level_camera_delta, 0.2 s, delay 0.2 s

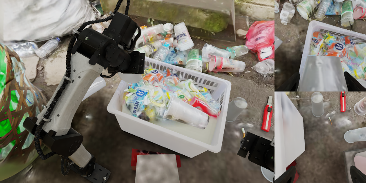R 350 530 109, 22 88 42, 89 -1 -46, 94. L -24 500 389, 29 86 41, 95 -23 -20, 77. Camera 832, -1 87 50, 100 1 0

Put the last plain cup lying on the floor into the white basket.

R500500500 L621513491507531505498
